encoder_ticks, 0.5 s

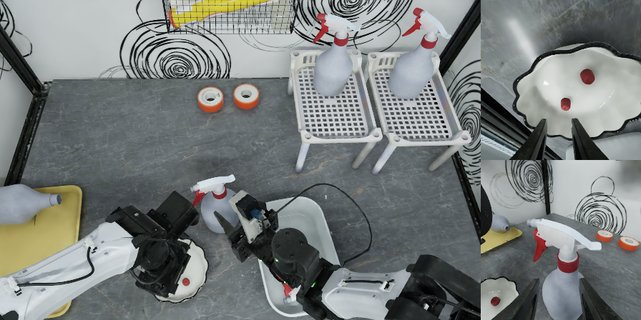R joints 50 97 28 58 8 1, 295 17 148, 72 67 -18, 68 -73 0, 48. L joints -39 90 53 -53 8 -108, 180 128 61, -8 -12 -99, 93 -36 -3, 30. Camera 6 1 845, 50 -1 -87, -2 -100 0
2620,3147,2368,2712,2141,2060,48,1608,3068,2648,1445,2144,821,30

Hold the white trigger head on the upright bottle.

2622,3150,2369,2729,2157,2062,49,1607,3097,2605,1551,2167,813,28
